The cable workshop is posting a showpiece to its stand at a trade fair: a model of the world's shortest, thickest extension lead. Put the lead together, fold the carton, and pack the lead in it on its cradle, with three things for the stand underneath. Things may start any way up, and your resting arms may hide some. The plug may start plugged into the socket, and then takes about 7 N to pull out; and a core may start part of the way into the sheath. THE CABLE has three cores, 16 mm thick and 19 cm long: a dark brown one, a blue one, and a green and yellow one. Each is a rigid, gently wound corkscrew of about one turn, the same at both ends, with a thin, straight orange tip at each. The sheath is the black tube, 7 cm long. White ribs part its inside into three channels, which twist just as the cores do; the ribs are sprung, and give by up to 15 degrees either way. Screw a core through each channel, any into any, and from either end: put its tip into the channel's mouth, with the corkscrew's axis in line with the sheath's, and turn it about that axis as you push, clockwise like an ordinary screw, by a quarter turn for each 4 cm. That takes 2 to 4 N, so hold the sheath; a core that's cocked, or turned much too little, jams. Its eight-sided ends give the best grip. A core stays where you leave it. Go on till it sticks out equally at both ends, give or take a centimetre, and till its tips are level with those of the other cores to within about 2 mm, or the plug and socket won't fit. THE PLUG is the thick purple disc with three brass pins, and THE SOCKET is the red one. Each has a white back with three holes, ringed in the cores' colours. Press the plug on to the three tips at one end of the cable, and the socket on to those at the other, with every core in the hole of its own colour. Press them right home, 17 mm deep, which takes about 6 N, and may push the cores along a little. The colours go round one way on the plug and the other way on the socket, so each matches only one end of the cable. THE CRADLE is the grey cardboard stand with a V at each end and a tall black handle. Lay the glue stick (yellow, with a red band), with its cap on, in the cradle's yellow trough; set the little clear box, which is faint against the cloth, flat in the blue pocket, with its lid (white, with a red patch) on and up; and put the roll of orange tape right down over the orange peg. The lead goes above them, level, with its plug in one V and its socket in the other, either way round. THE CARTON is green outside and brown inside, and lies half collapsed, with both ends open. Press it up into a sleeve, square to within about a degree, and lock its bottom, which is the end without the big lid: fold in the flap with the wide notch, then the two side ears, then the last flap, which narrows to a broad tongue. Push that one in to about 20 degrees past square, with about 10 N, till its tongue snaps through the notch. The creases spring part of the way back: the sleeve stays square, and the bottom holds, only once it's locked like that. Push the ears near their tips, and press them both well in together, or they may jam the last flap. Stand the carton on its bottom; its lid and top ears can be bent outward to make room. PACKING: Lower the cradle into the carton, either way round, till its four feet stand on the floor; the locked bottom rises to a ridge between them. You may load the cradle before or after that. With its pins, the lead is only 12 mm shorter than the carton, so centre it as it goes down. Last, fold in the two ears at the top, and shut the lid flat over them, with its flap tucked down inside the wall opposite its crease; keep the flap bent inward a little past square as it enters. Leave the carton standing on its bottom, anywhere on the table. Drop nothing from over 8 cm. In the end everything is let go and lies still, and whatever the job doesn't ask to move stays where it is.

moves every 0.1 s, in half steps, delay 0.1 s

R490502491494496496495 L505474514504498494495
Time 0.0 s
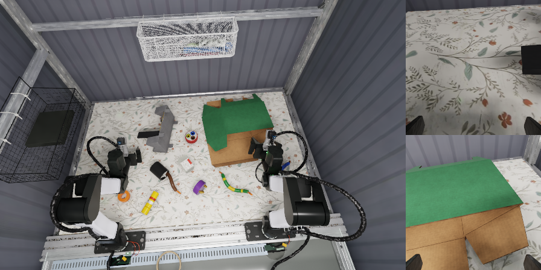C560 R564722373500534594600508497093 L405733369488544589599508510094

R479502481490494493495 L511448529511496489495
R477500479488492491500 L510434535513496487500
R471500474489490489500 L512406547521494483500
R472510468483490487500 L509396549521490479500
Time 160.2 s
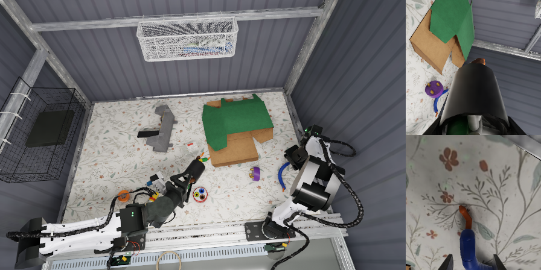C560 R594735347493599508550510414036 L487686316553527580503404529057

R505522512504500492500 L502468502503500490490
R501524510502500494500 L502468502503500490490
R500522508 L504468500503500490490
R501520510 L504468500503500490490
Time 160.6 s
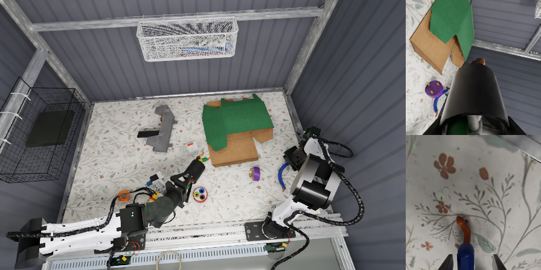C560 R595738348495599508550510414036 L487686316553527580503404529057

R501518510 L504468500503500490490
R500514508 L502468502503500490490
R500510506 L502468502503498490490
R498500506 L502472502503500490490
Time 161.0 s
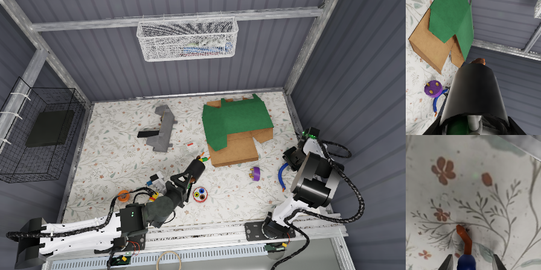C560 R595740348495599509550510414036 L487685316553526580502404529057

R498494506502500498500 L500476502502500492490
R498494506 L500478502502498492490
R498494506 L500478500502500492490
R500494506 L500478500502500492490
R500494506 L500478502502498492490
R500494506 L500480502502500492490
R500494506 L500480502502500492490
R500494506 L500480502502500492490
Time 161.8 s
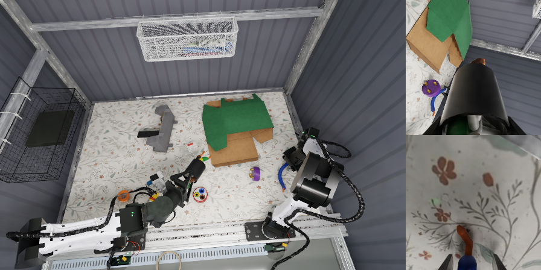C560 R595740348495599509550510414036 L487684317554525581501404529057

R500494506 L500482500502500494490
R500494506 L500482500502500494490
R500494504 L500482500502500494490
R502494504 L500482500502500494490
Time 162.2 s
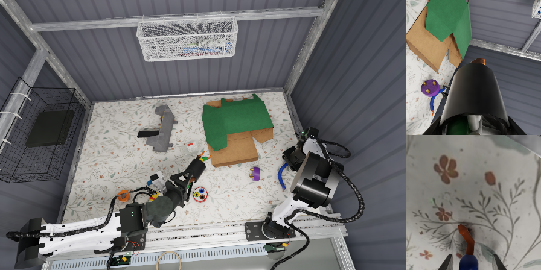C560 R594740348495599509550510414036 L487684317554525581501404529057

R502494504 L498482500
R502494504 L498482502502500494490
R502494504 L498482502
R504494504 L500484500
R504494502 L500486500
R504494502 L500486500
R504494504 L500486500
R504496504 L500486500
R504494504 L500486500
R504494504 L500488500
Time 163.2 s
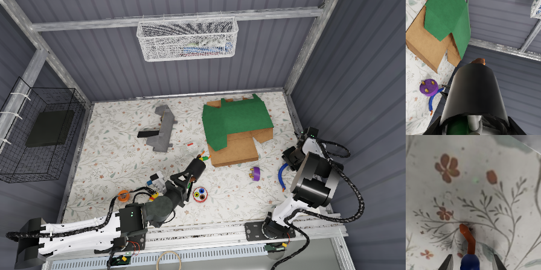C560 R594740348495599509550510414036 L487683317554524581500404529057

R504494502 L500488500
R504494502 L500492500
R504494502 L500494500
R504494504 L500494500
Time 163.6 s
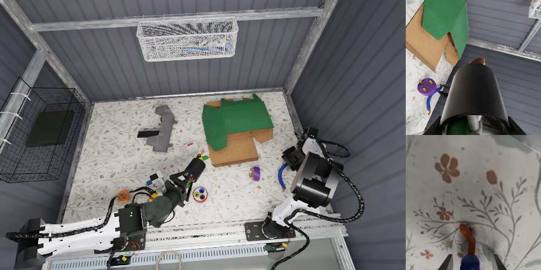C560 R594740348495599509550510414036 L487682317554523581499404528057

R504494504 L500494500
R504496504 L502496500
R504496504 L502496500
R504496502
R504496502
R504496502
R504496502502500498464
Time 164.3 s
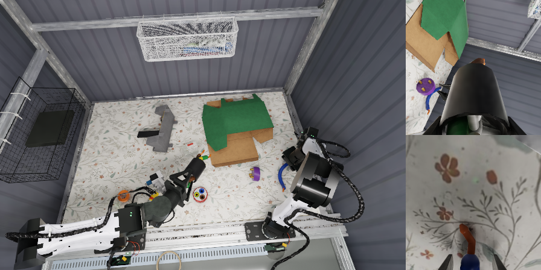C560 R594740348495599509550510414036 L487682317554523581498404528057

R504496502502500498464
R504496502502500498486
R504496502502500498487
R504496502502500498487
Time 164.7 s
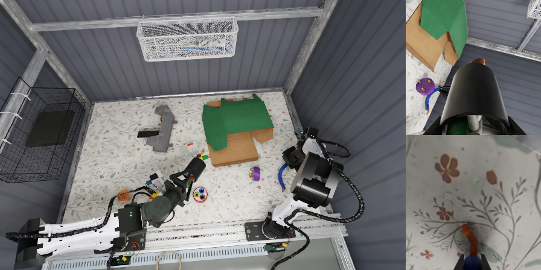C560 R594740348495599509550510414014 L487682317554523581499404528057

R504496502502500498487
R502496502
R502496502
R502496502
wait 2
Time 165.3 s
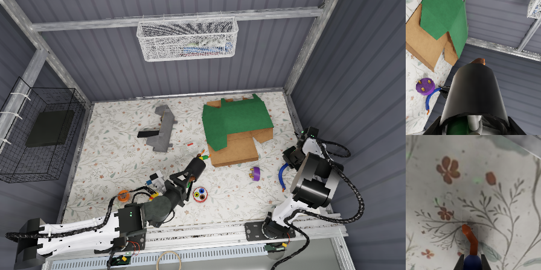C560 R594739349496599509550510414014 L487682317554523581498404528057

hold
R502472506504500498490 L513496513
R504446508 L527492525500502496490
R502420508 L532498538
R498408502 L532508540
R468422494496504504490 L523508523
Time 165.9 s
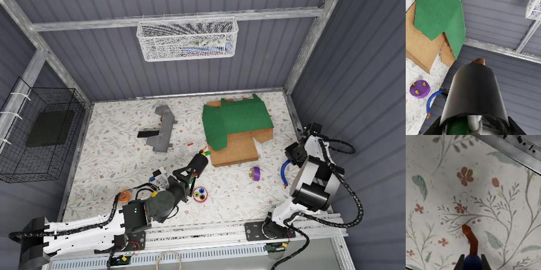C560 R596729352498599515551514415014 L491681322553522582497404528057

R440440491492508508490 L518502509
R424456490489512509490 L510494501502506498490
R418468496491514512490 L506494500
R418472504493516512490 L504498500
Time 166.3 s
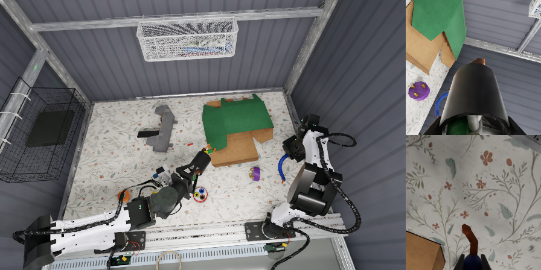C560 R587720353497599514549513414014 L492682323555522581498404527057

R413474509495516514490
R431478510497516512490
R431482512497516512490
R425484514495516512490
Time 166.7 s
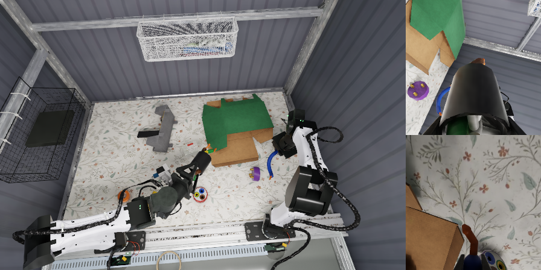C560 R576716355495599513544514411014 L492681323555521581498404527057

R411482519495514514490
R433490515495510512490
R437494515493512512490
R431498514491510512490
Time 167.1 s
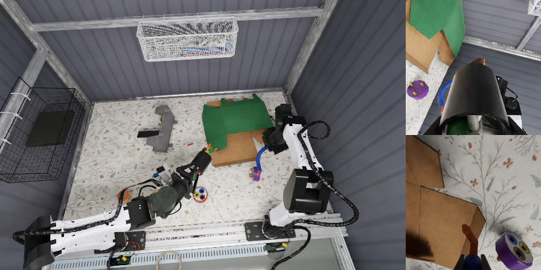C560 R564712358492599515541517411014 L493681323556521580497404527057

R417494522493510514490
R431500516493506512490
R435500517493508512490
R431500518493508512490
